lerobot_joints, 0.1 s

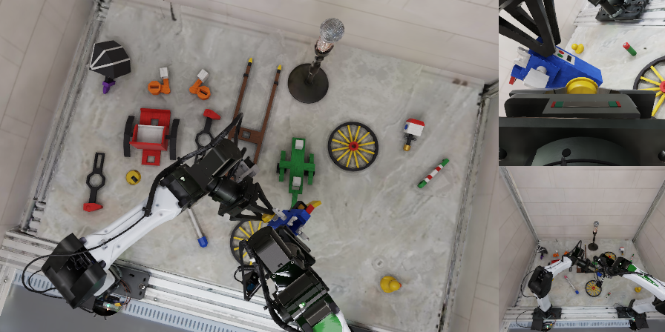R joints 51 81 83 -72 16 -99, 224 -98 233, 41 8 -91, -47 -84 -29, 32. L joints -34 102 73 -27 58 -76, 260 -43 189, -24 -87 -44, -49 50 -71, 35. Camera 236 -15 1139, 13 3 -99, 24 -97 0
{"right_j1.pos": 51.0, "right_j2.pos": 81.0, "right_j3.pos": 82.6, "right_j4.pos": -72.4, "right_j5.pos": 15.6, "right_j6.pos": -98.9, "right_grip.pos": 35, "left_j1.pos": -33.5, "left_j2.pos": 102.0, "left_j3.pos": 73.2, "left_j4.pos": -26.8, "left_j5.pos": 57.7, "left_j6.pos": -76.3, "left_grip.pos": 39}

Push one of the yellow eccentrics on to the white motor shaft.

{"right_j1.pos": 51.0, "right_j2.pos": 81.0, "right_j3.pos": 82.6, "right_j4.pos": -72.4, "right_j5.pos": 15.6, "right_j6.pos": -98.9, "right_grip.pos": 21, "left_j1.pos": -33.8, "left_j2.pos": 102.0, "left_j3.pos": 72.8, "left_j4.pos": -26.6, "left_j5.pos": 57.8, "left_j6.pos": -76.1, "left_grip.pos": 25}
